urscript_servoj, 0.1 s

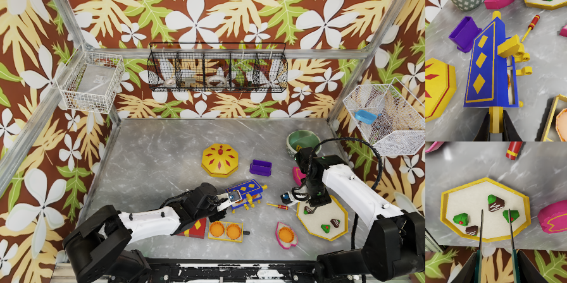R joints 10 81 60 -70 19 -87, 233 -312 115, 3 -33 -94, 99 13 -1, 42. L joints -49 82 32 13 3 26, 237 7 87, 47 -64 -60, -88 -35 -31, 14. Camera -117 59 888, 63 0 -78, 0 -100 0
servoj([0.1779, 1.4221, 1.0494, -1.2141, 0.3384, -1.5132]) # right
rq_move(140) # right
servoj([-0.8619, 1.4359, 0.5631, 0.2281, 0.0489, 0.4542]) # left
rq_move(217) # left

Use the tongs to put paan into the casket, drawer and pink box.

servoj([0.1779, 1.4221, 1.0494, -1.2161, 0.3384, -1.5132]) # right
rq_move(139) # right
servoj([-0.9818, 1.4911, 0.4499, 0.5069, -0.2125, 0.6107]) # left
rq_move(255) # left
